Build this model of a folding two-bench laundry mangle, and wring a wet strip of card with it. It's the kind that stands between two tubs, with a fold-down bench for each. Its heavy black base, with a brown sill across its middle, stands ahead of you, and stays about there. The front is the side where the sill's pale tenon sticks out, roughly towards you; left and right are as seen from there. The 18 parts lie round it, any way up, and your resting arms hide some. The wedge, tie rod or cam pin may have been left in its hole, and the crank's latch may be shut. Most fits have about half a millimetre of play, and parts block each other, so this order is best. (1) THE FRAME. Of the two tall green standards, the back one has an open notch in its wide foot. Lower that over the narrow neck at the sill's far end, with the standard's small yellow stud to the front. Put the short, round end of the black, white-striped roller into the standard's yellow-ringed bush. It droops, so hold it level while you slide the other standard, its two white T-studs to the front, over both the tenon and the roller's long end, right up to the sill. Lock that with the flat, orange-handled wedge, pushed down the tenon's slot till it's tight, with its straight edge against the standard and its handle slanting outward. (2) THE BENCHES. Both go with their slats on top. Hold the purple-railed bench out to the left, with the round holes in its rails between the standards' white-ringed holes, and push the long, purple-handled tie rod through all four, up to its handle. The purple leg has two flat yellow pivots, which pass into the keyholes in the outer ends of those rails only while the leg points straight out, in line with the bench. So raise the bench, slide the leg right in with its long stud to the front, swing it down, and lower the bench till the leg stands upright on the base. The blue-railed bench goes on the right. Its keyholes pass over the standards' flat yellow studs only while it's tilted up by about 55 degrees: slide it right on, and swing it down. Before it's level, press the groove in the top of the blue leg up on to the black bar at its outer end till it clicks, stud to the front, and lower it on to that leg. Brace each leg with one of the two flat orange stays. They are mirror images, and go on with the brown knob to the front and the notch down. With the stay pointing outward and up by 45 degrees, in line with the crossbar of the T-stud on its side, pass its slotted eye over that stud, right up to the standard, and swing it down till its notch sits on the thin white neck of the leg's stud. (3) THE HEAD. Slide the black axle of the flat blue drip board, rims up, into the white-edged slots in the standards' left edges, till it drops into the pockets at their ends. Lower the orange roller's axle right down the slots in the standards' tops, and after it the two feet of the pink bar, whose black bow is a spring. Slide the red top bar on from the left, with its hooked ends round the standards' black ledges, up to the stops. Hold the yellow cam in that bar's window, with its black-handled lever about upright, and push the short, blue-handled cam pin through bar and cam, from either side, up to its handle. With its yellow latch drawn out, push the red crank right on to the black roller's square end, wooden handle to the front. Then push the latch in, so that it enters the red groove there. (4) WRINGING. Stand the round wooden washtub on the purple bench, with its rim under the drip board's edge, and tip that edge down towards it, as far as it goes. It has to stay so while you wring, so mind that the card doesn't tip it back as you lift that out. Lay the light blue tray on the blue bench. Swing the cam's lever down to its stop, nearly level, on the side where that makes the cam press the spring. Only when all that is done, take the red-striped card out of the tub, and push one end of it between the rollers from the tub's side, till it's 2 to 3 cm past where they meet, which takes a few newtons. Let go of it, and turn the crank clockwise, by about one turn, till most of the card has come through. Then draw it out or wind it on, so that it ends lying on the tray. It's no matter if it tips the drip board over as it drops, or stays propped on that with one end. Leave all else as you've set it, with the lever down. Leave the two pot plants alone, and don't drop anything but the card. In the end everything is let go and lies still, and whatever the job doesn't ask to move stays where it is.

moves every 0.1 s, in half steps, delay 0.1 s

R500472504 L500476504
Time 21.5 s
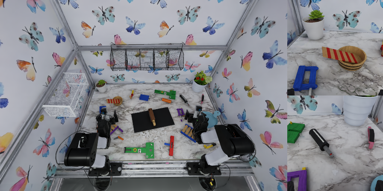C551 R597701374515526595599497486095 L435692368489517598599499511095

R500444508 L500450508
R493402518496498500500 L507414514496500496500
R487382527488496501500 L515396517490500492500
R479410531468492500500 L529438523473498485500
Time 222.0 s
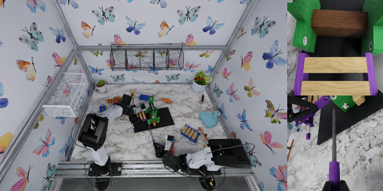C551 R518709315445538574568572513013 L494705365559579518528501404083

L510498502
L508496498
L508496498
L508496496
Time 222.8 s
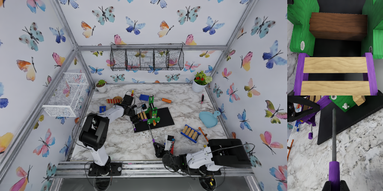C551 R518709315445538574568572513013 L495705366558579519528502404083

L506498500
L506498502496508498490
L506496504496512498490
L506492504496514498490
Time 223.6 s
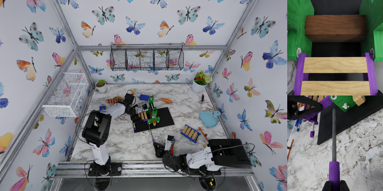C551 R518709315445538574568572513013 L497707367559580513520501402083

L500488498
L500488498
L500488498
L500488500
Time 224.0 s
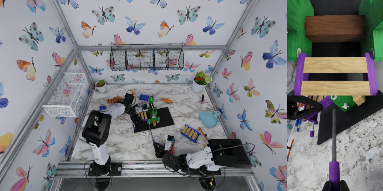C551 R518709315445538574568572513013 L497707367560579513519501402083

L502488500
L502492500
L502494500
L502494500
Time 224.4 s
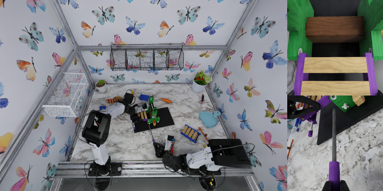C551 R518709316445538574568572513013 L496706367560579512519500402083

L502494500
L502496500
L502496500
L502496500
L502496500
L502496500
L502496500
L502496500
L502496500
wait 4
L506498502
L510500504
L514500505
L516504505
L512508505
L506510504
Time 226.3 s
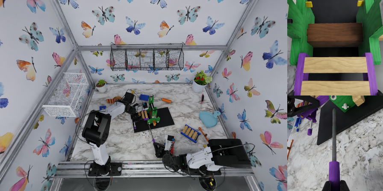C551 R518709316445538574568572513013 L498704367562577512519500402083

L502514502498496506490
L502516502498496506490
L500516502498498506490
L500516502500498506490
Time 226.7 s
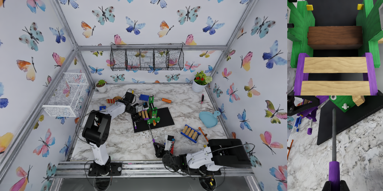C551 R518709316445538574568572513013 L499704367562577512519499402083

L500516502
L498516502
L496516502
L494514502
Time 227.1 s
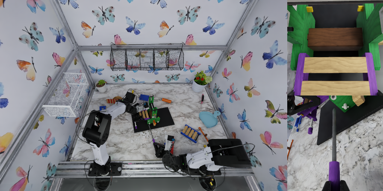C551 R518709316445538574568572513013 L499704368562577512519500402083

L494512502
L494508502
L496504502
L496502500
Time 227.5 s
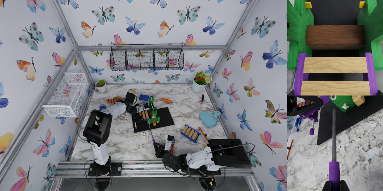C551 R518709316445538574568572513013 L499705368561578512520499402083

L496502500
hold
R498498504506504500490
R496496506510508500490
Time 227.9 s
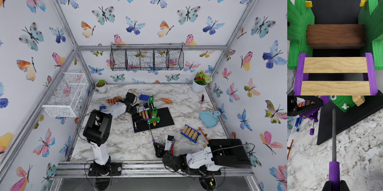C551 R518709316445538575568572513013 L499705368561579512520500402083

R493498512510508500490
R493496516508506500490
R487490517504502504490
R485488519
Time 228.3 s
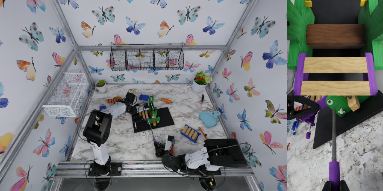C551 R519710317449537578570570513013 L499705368560579512520499402083

R485492521
R481496515
R480498505
R478498499498494504490
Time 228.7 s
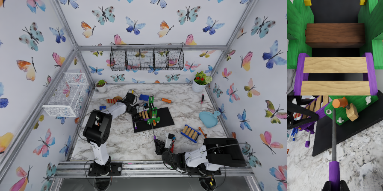C551 R520709321451535580570570512013 L499706367560579512520499402083

R478498495498494504490
R478498495498494504490
R480498495498494504490
R480498495498494504490
R482498497
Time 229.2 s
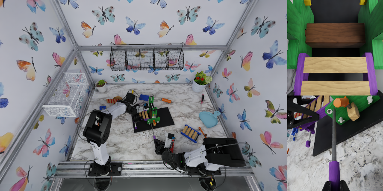C551 R519709321450535579570570513013 L499706367560579512520499402083

R488498497
R494498498
hold
hold
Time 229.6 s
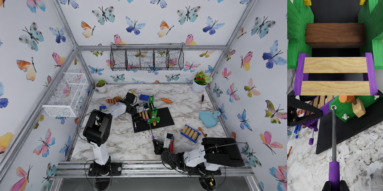C551 R517709321448535578569571514013 L499706367560579512520499402083

hold
L500498502
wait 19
L502498502500502498490
L502496502
L504498502
hold
